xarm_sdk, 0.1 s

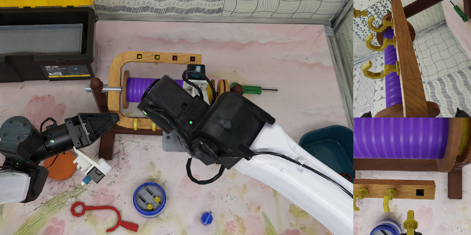R 256 -62 248, 46 3 -88, -1 -100 -4, 5. L 309 96 177, 40 -92 2, 40 15 -91, 66. Camera -3 -11 843, 43 -4 -90, -1 -100 4
right.set_servo_cartesian([255.7, -61.8, 248.2, -177.1, -27.6, -2.1])
right.set_gripper_position(46)
left.set_servo_cartesian([308.7, 96.3, 176.8, -88.4, 24.9, -156.0])
left.set_gripper_position(637)

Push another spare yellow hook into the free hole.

right.set_servo_cartesian([260.7, -68.0, 235.5, -180.5, -27.2, -2.0])
right.set_gripper_position(0)
left.set_servo_cartesian([308.5, 96.2, 176.6, -88.4, 24.8, -156.1])
left.set_gripper_position(641)
